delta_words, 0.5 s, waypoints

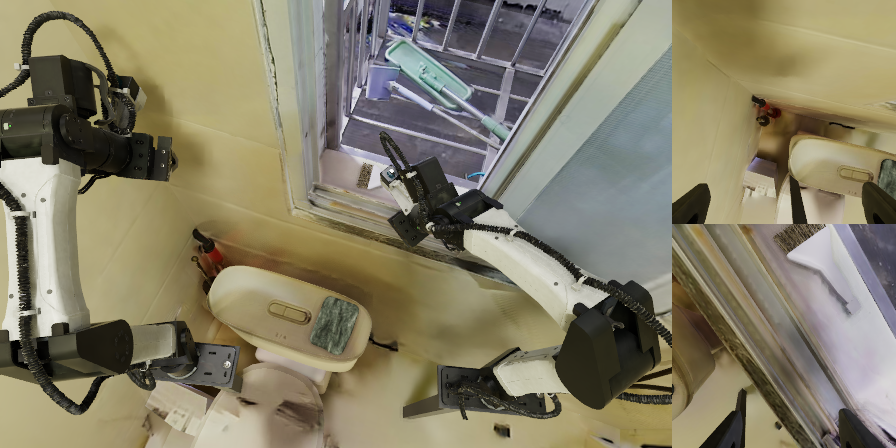R 162 741 398, -10 87 48, 78 -23 59, 58. L -313 561 407, 6 87 50, 99 -1 -11, 94. Camera 869, 1 89 46, 100 -1 0

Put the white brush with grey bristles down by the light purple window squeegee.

R left 22 down 82 away 165 tipnear 13 ccw 25 tipright 8 open 1
